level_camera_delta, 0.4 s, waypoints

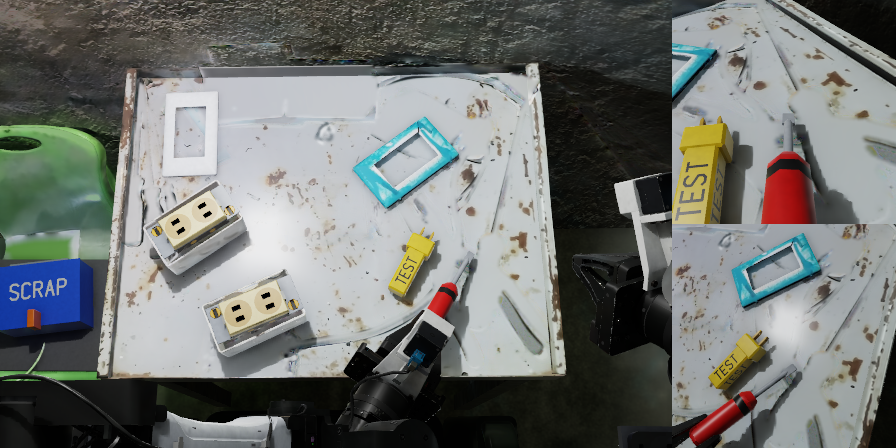R 209 659 174, -44 68 58, 90 31 31, 0. L 75 804 143, 50 34 80, 83 9 -55, 22. Camera 1504, -3 95 31, 100 3 0

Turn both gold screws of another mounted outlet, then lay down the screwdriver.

R491504500499497502500 L504514501506495486489
